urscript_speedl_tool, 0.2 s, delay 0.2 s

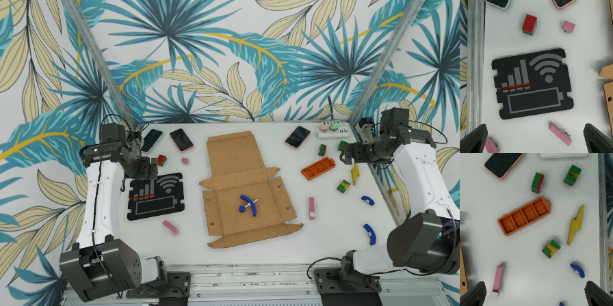R 427 626 477, -1 88 47, 100 1 2, 93. L -306 628 425, -4 90 44, 100 2 4, 93. Camera 859, -1 78 62, 100 2 0

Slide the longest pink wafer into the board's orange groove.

speedl(in_tool([0.001, -0.002, 0.000, 0.00, 0.00, 0.00]), a=5) # right
rq_move(0) # right
speedl(in_tool([0.000, 0.000, 0.000, 0.00, 0.00, 0.00]), a=5) # left
rq_move(0) # left
